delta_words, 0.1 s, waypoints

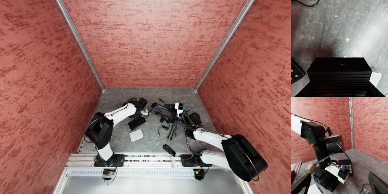R 136 542 327, -90 -14 42, 40 12 91, 92. L -42 716 330, 10 99 5, 53 -2 -85, 67. Camera 800, 1 77 64, 100 -1 0

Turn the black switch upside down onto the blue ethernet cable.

R left 23 up 32 near 43 tipaway 4 ccw 13 tipleft 2 L right 5 up 48 near 19 tipaway 2 cw 5 tipright 11 close 15
